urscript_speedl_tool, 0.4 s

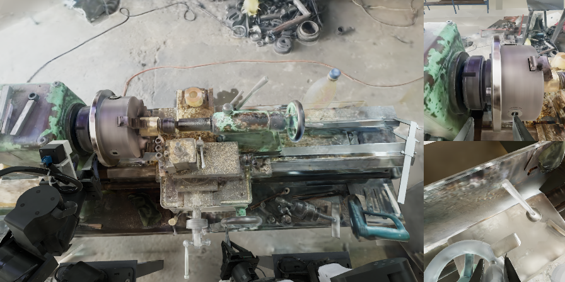R 38 823 15, -38 62 69, -88 -47 -6, 17. L -287 540 188, -4 38 92, 100 1 4, 35. Camera 1766, -1 92 39, 100 1 0

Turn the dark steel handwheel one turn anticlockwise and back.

speedl(in_tool([-0.021, 0.023, -0.020, -0.67, -0.01, 0.67]), a=5) # right
rq_move(174) # right
speedl(in_tool([0.000, 0.000, 0.000, 0.00, 0.00, 0.00]), a=5) # left
rq_move(156) # left
